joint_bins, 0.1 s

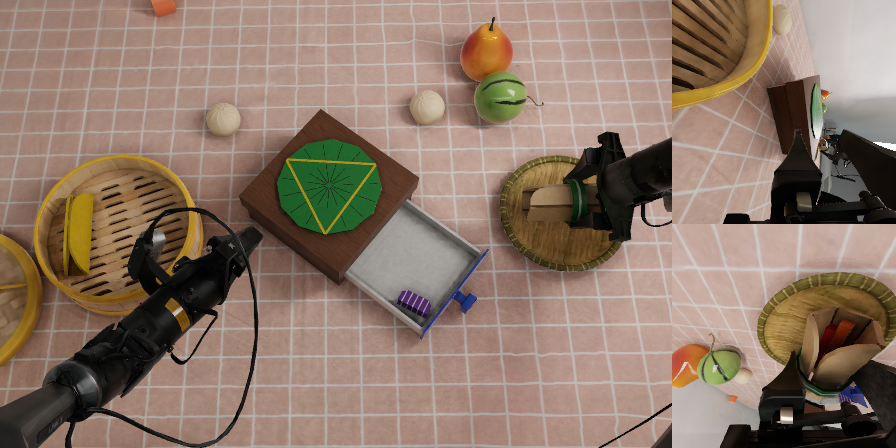R joints -17 114 -78 29 61 58, 391 -329 60, 13 39 -91, -99 3 -13, 60. L joints -18 87 -24 30 -37 -92, 328 125 113, 71 -54 -45, 20 -45 87, 50. Camera 16 7 941, 38 0 -93, -5 -100 -2

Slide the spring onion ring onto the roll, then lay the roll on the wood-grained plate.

128 129 128 128 127 127 126 128 128 128 128 128 128 127
